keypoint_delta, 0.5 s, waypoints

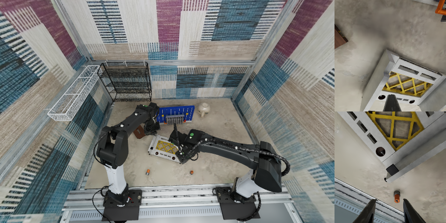R 83 691 218, -8 100 0, 83 6 56, 38. L -88 708 379, 19 98 -7, 96 -18 20, 0. Camera 799, -1 77 63, 100 1 0

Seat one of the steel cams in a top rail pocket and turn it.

R529533453575503469524495502 L500498501503499501503500501
